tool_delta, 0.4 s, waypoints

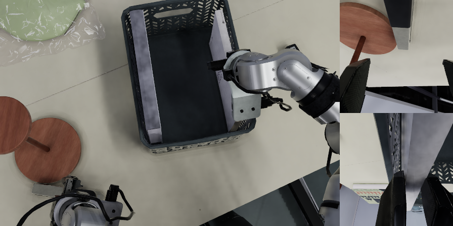R 118 688 280, -4 89 45, -98 4 -17, 15. L -201 730 25, -43 87 22, -22 13 -97, 69. Camera 833, 0 97 26, 100 0 0

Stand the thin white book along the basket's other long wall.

R499495501496499503511 L500500500500500500501
